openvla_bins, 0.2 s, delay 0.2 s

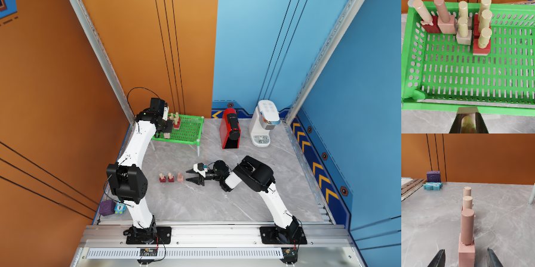R -68 229 891, -100 4 3, -2 -79 61, 41. L -184 -28 877, 5 11 99, 100 8 -6, 14. Camera 892, -1 -64 -77

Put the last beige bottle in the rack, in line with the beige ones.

127 128 128 128 127 128 113 126 114 142 127 129 129 0
